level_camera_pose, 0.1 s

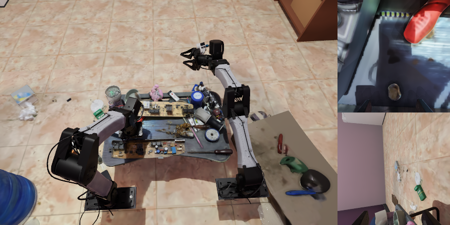R 68 775 793, -89 25 38, 26 96 -3, 60. L -183 856 378, -2 99 13, 100 0 9, 51. Camera 888, -2 86 50, 100 2 0
R517694448411525538526596497060 L454714344498599513600500509051

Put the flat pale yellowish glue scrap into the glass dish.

L454718345498599513599501510043
